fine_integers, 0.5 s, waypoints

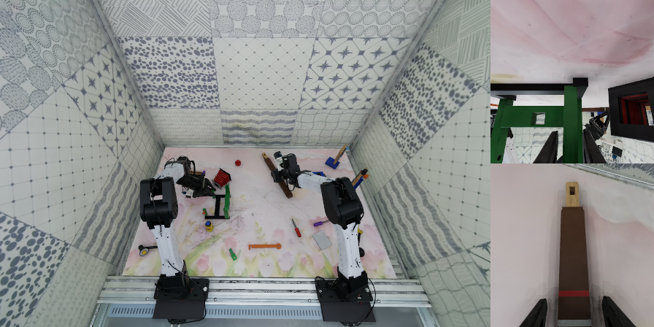R 544 -101 28, 64 28 -71, 40 -92 0, 52. L 396 227 62, 0 -71 -70, 100 1 0, 24. Camera -95 65 906, 62 1 -78, 1 -100 0
54419,-10141,2776,-27175,-5606,-11134,5153,39583,22675,6190,17449,17626,-7369,2435

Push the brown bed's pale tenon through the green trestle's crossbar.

55416,-9732,1576,-27255,-5542,-11149,5142,39547,22671,6162,17483,17567,-7337,2480
